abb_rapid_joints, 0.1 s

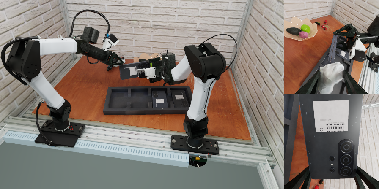R joints 29 89 36 38 -14 -88, 366 -50 167, 70 67 -25, 25 10 96, 79. L joints -20 71 54 -21 35 6, 299 93 228, 41 -76 -50, -76 -59 28, 49. Camera -601 -174 701, 80 13 -59, 16 -99 0
T_ROB_R: MoveAbsJ [29.5,88.7,36.4,38.2,-13.7,-88.0], vmax, fine, tool0;
T_ROB_R: g_MoveTo 78.6;
T_ROB_L: MoveAbsJ [-20.1,71.1,53.6,-20.8,35.0,5.7], vmax, fine, tool0;
T_ROB_L: g_MoveTo 49.2;

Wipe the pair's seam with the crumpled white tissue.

T_ROB_R: MoveAbsJ [29.6,88.5,36.4,35.8,-14.7,-89.2], vmax, fine, tool0;
T_ROB_R: g_MoveTo 37.3;
T_ROB_L: MoveAbsJ [-17.7,69.9,57.1,-26.8,37.7,8.8], vmax, fine, tool0;
T_ROB_L: g_MoveTo 6.7;
